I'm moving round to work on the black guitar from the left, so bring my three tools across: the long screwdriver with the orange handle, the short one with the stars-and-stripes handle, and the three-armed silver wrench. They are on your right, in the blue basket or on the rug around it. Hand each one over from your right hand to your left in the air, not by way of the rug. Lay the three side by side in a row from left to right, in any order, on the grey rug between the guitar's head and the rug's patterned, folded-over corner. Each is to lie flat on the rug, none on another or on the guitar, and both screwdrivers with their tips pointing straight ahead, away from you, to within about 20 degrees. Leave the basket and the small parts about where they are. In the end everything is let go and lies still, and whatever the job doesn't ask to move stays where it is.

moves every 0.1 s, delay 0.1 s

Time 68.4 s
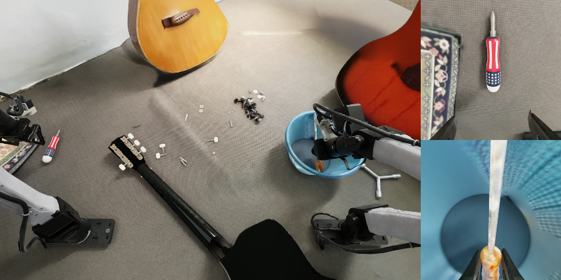C560 R591674336492594533599503515022 L350660336502600495600499502081

R492430513507500503490 L559485502503499482500
R484419517509500506490 L571484501502498477500
R469421517509500513490 L578484501502497474500
R457427515507500518490 L582486500501496473500
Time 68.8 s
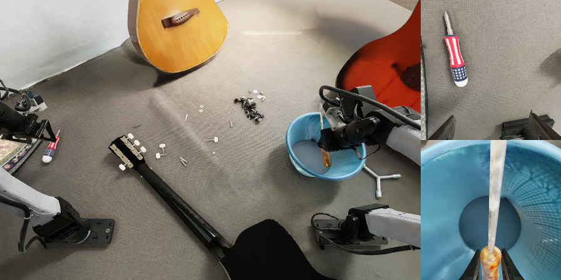C560 R590659335492595530599504515022 L364654336514599495599486499083

R439439511504500526490 L584486498500496471500
R427448510501500531490 L585486496499495470500
R419457506495500535490 L585484496499495470500
R416459505493499537490 L586483495498495470500
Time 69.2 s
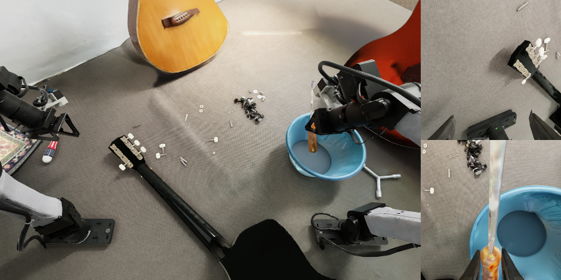C560 R570640339470589533595525518022 L391648336539592497592460498083

R413460506491498539490 L586481494497495469500
R412462503489497539490 L585480494495494468500
R411468500486495538490 L584480494494494468500
R411473498483493538490 L584479493493495468500
